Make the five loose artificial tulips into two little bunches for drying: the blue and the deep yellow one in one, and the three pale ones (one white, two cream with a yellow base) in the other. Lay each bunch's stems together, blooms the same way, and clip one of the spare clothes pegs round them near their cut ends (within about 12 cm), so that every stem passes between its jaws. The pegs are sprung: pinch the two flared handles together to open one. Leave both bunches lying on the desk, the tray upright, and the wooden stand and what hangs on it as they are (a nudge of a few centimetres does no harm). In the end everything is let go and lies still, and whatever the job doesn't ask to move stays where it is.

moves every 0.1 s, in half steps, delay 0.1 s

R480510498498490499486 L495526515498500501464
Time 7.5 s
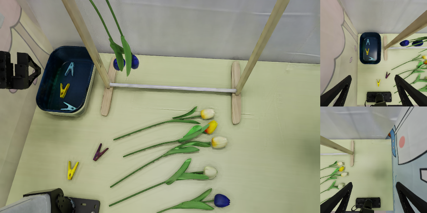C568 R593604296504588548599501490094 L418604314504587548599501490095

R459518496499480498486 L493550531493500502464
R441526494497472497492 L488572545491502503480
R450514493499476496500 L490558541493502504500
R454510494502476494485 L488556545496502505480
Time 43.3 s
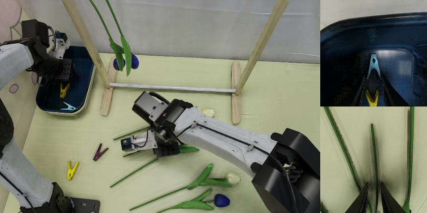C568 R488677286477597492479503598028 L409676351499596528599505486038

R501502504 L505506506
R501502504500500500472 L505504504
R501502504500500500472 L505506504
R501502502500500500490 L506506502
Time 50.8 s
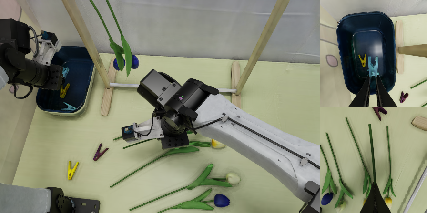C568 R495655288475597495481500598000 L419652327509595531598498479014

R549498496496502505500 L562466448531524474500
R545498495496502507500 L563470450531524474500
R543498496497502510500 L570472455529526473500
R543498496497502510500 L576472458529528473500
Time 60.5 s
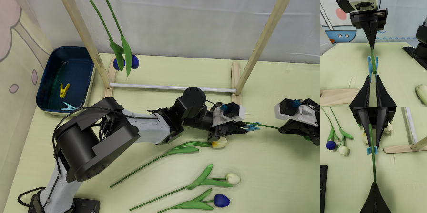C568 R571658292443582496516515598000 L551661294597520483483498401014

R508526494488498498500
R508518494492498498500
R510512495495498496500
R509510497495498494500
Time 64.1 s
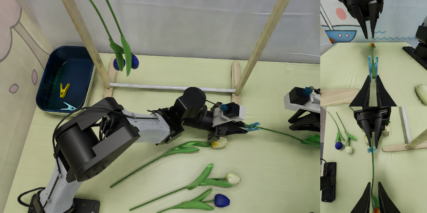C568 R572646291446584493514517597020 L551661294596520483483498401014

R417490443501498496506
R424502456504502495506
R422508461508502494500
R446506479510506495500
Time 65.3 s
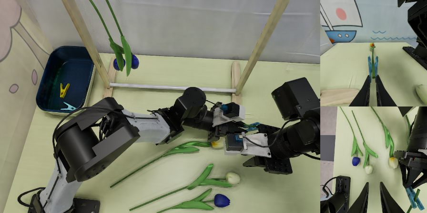C568 R539648269459590487498514599025 L551661294597520483483498401014

R444506485511498499500
R438508483511496499500
R421510472511488499500
R443508482510494501500
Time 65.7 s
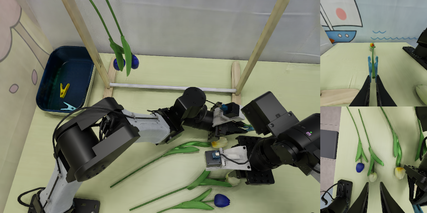C568 R530650263464592486490511599025 L551661294597520483483498401014

R441508486510496501500
R432512481508494500500
R418516468508488500500
R436508484508494502500
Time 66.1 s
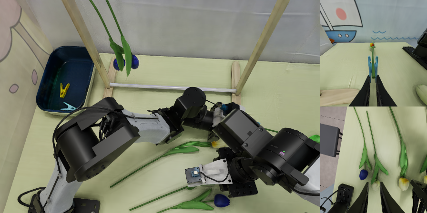C568 R522652257470594484481511598025 L551661294597520483483498401014

R433502488511498505500
R422498487513496506500
R405498475513490506500
R422494487510494509500
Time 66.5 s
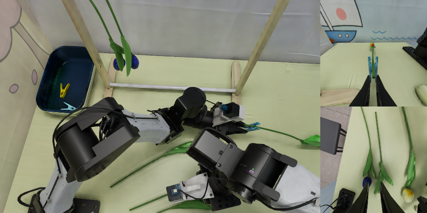C568 R513655252475596484474509596025 L551661294597520483483498401014

R422496487510498509500
R418496481510496509500
R403498468510490509500
R423494478507494511500
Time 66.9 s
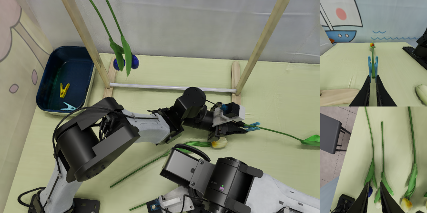C568 R504657247479597485468508595025 L551661294597520483483498401014

R422494480507496511500
R419494477507496511500
R409498468507492511500
R423498470505494510500
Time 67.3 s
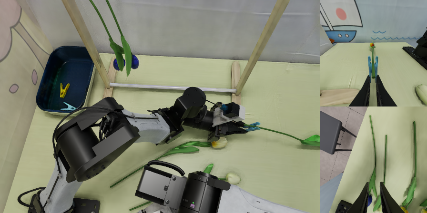C568 R495658242482597486463506593025 L551661294597520483483498401014

R436504483505498512500
R444506491505502512500
R448512492505502512500
R450510493502500513500
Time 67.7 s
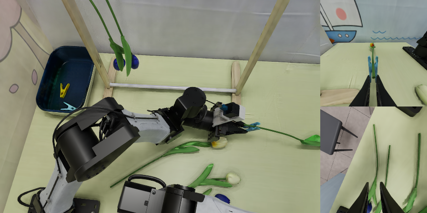C568 R490662239484598488461505592025 L551661294597520483483498401014

R452504494502500515500
R451500496502500515500
R452498494502500515500
R454498492502500515500
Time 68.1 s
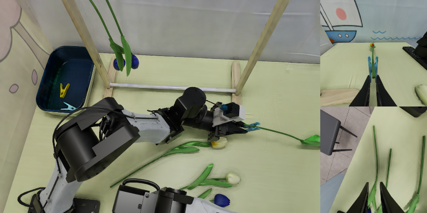C568 R488664238484598488461505592025 L551661294597520483483498401014

R456500493502500515500
R460498494502500515500
R463494497502500513500
R465490498500502513500
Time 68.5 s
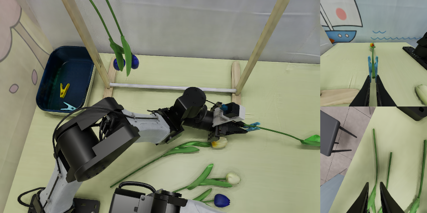C568 R486666238484598488460504592025 L551661294597520483483498401014

R468488496500502513500
R470490495500500513500
R472490496500500513500
R474490496500500513500
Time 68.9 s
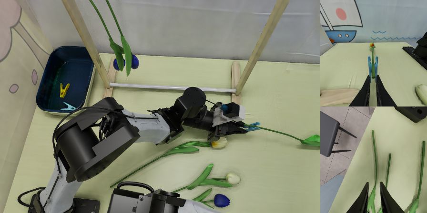C568 R485666238484598489460504592025 L551661294597520483483498401014

R474490496500500513500
R474490496500500513500
R474490496500500513500
R474490496500500513500
R476492497501500511500
R482492497500500508500
R488494498
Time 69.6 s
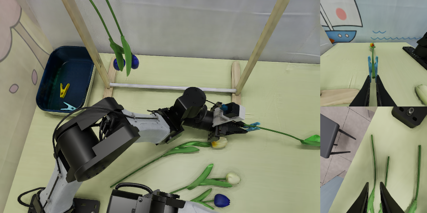C568 R483665238480597489460502592025 L551661294597520483483498401014

R492494500
R494494498
R496496499
R496496499
R496496499
R496496499
R496496499
R496496499
R496496499
R496496499
R496496499
R496496499
R501518502
R506536506
R512552508498502499500
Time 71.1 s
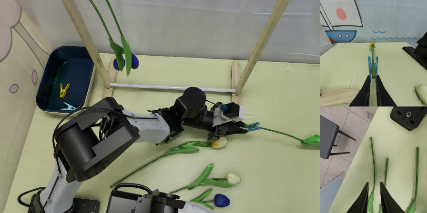C568 R481666238477597490460500592025 L551661294597520483483498401014

R519558508
R515544507
R511538505
R509534505
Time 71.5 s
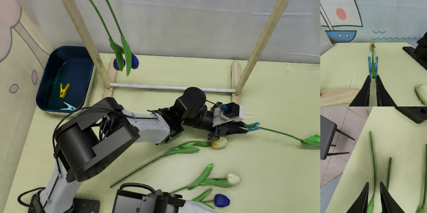C568 R483671238478597490461501592025 L551661294597520483483498401014

R511538504
R514538502
R516538503
R516536503
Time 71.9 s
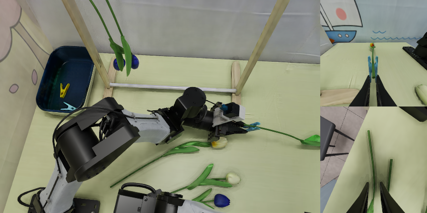C568 R483674238477597490461501592025 L551661294597520483483498401014

R516536503
R516532503
R516526503
R516520503
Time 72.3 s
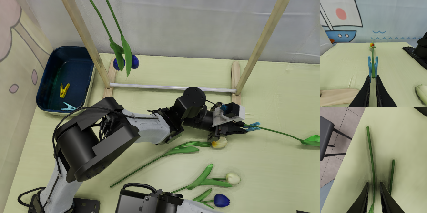C568 R483677239477597490461500592025 L551661294597520483483498401014

R516518501
R516518501
R518518501497500495474
R519520500497500495474
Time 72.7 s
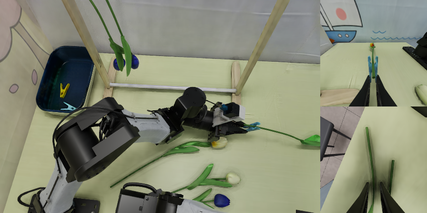C568 R483677239477597490461500592009 L551661294597520483483498401014

R519518500497500495491
R519518500
R518520501
R518518501
R519518500
R519520500
R518518501
R518518501
R519520500
R519518500
R518518501
R518518501
R518518501
R519520500
R519520500
R523480494
R528442490
R534412492
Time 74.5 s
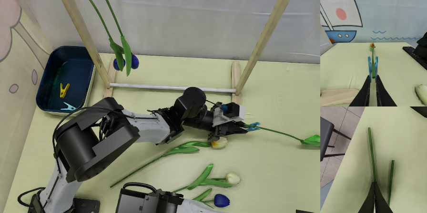C568 R484676238478597489461501592003 L551661294597520483483498401014

R535384494500502500497
R549398511501506504497
R571428526501512504497
R575462527498512499497
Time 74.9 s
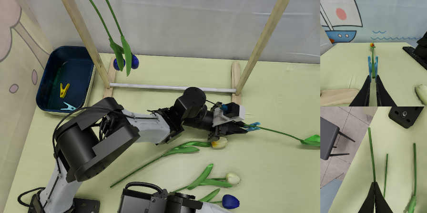C568 R488660239472596491463498593003 L551661294597520483483498401014

R584486534499512498497
R584496534498512499497
R589496538499512502497
R565492528501506502497
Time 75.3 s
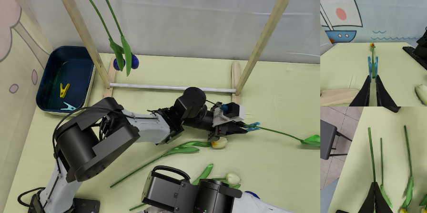C568 R500658246472596493473499596003 L551661294597520483483498401014

R559490524501504504497
R567494527500506506497
R584494532500508506497
R560490523502506507497
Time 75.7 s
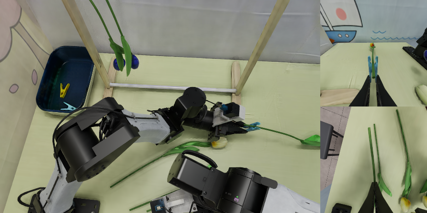C568 R511657253468595496480497598003 L551661294597520483483498401014

R557488518500502506497
R566494516498502506497
R585494524498506508497
R565494512
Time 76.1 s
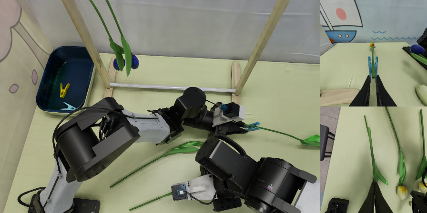C568 R520655259463593500488495599003 L551661294597520483483498401014

R561492504498498506497
R566492503496498505497
R582490513498504508497
R563492500496500505497
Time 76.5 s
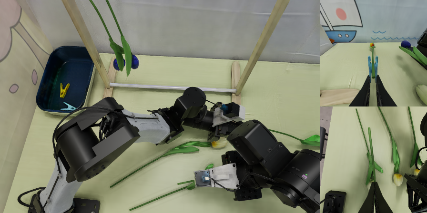C568 R531652264459591505495493600003 L551661294597520483483498401014

R560494495496498507497
R562494496493498508497
R579490508495504511497
R554492496497498510497
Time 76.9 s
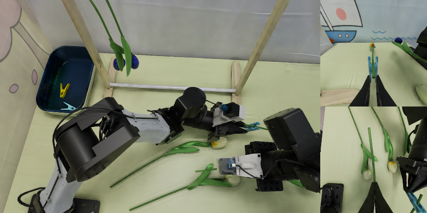C568 R542651269457590508503493600003 L551661294597520483483498401014

R547486496499496510497
R549480503498500512497
R568476517500510515497
R545478510501502511497
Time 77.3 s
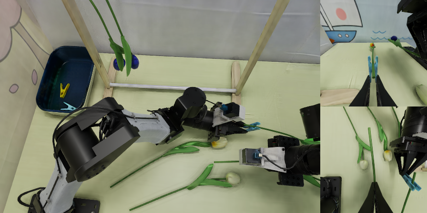C568 R554650272454588511512494599003 L551661294597520483483498401014

R539478508500502513497
R543476511500504513497
R561474525500516515497
R540480514500508513497
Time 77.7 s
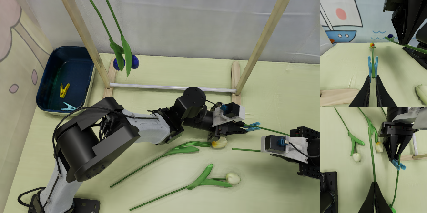C568 R564647277452586517521493597003 L551661294597520483483498401014

R535480515500508515497
R538478518500512515497
R551476526500518515497
R532488531500516515497
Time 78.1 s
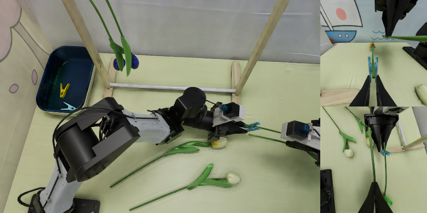C568 R573646283450584522531493595003 L551661294597520483483498401014

R508500528500512515497
R494502519500508513497
R484504518501506509497
R478508512500504508497
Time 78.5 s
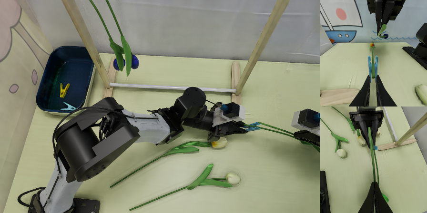C568 R576646287449582526536493593003 L551661294597520483483498401014

R470514508498502508497
R472516502496502507497
R475514501496502507497
R477512501496502507497
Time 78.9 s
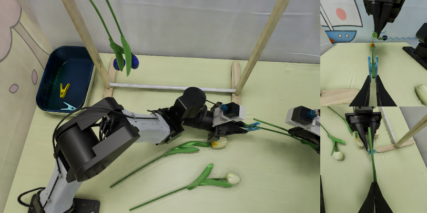C568 R573648289449582526536493593003 L551661294597520483483498401014

R477514501496502507497
R477514499496502507497
R482512497496502505497
R487506494496502505497
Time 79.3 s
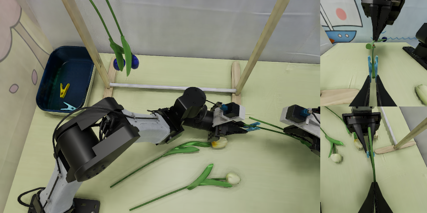C568 R571650290449582527537493593003 L551661294597520483483498401014

R488504492496500505497
R488504490496500505497
R488504490496500505497
R489504488494500506497
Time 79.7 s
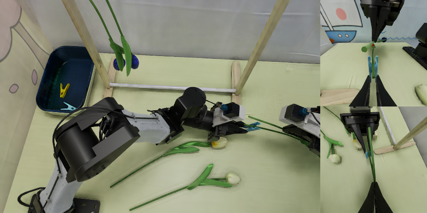C568 R571650291449581528538492592003 L551661294597520483483498401014

R489504488494500506497
R487502488494500506497
R487502488494498506497
R487502488494498506497
R489502488494498505497
R487502488496498505497
R487502488496498505497
R489502488496498505497
R489502488496498505497
R487502488496498505497
R487502488496498505497
R487502488496498505497
R487502488496498505497
R489502488496498505497
R489502488496500505497
R492500491
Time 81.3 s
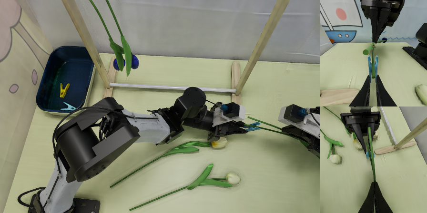C568 R570650290448581527537493592003 L551661294597520483483498401014

R492498491
R494496494
R494498494
R497502497499496502497
R500508500500492500497
R500508500500494500497
